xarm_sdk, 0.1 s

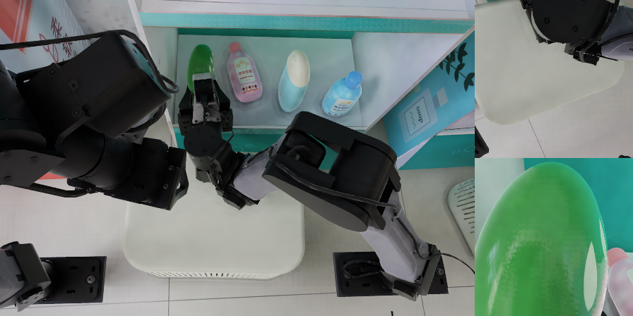R 361 37 66, 99 10 -11, 10 -99 1, 47. L 119 89 257, 3 -32 -95, -25 -92 30, 77. Camera 5 9 703, 31 -6 -95, -2 -100 5
right.set_servo_cartesian([361.5, 37.0, 65.6, 175.0, -83.6, 10.8])
right.set_gripper_position(439)
left.set_servo_cartesian([119.4, 89.1, 257.5, 162.5, -5.9, -13.4])
left.set_gripper_position(710)

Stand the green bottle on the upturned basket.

right.set_servo_cartesian([360.5, 36.6, 63.3, 170.1, -83.6, 15.8])
right.set_gripper_position(579)
left.set_servo_cartesian([119.5, 89.1, 257.5, 162.5, -5.9, -13.4])
left.set_gripper_position(703)
